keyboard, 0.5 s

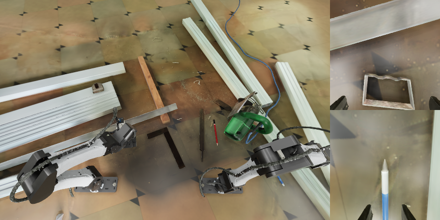R 549 885 241, -5 98 17, 96 0 28, 37. L -213 878 372, -5 86 50, 100 0 9, 92. Camera 932, 0 85 53, 100 0 0

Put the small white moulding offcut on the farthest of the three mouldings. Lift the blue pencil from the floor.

R> d8 f20 w1 l2 x1 L> d9 f18 w8 i2 l2
